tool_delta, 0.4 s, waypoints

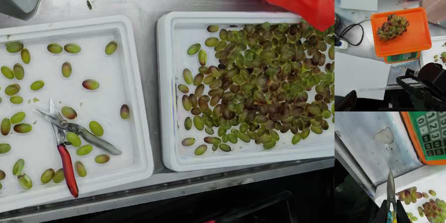R -124 923 -143, 3 100 2, 30 -3 95, 15. L -300 669 -114, -1 88 47, 100 -2 4, 93. Camera 1054, 39 92 -2, 92 -39 0

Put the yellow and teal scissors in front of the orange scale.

R548463530503504455485 L500500500
